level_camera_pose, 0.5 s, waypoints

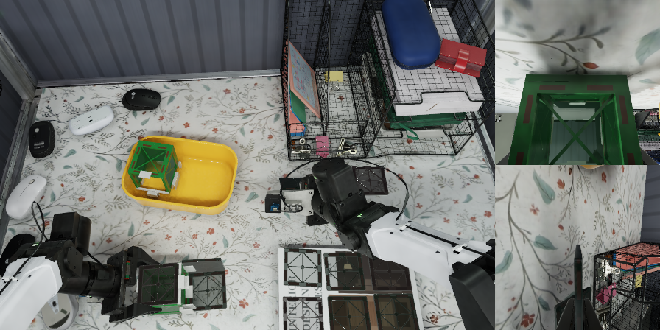R 111 799 393, -29 70 66, -2 -69 72, 6. L -186 803 182, 72 69 3, -6 1 100, 77. Camera 864, -1 87 49, 100 1 0
R528700348471570566498431572006 L453701296572569503494501600077

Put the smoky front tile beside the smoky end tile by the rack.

R528701356469561573500423564000 L452702295568573502495501600035
